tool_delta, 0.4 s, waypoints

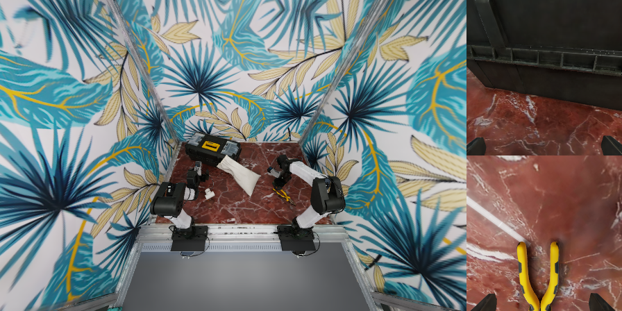R 319 823 396, 1 100 -2, 74 0 67, 77. L -230 802 505, 3 37 93, 99 9 -7, 92. Camera 891, 0 78 62, 100 0 0

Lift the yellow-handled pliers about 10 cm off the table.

R497491544500500500499
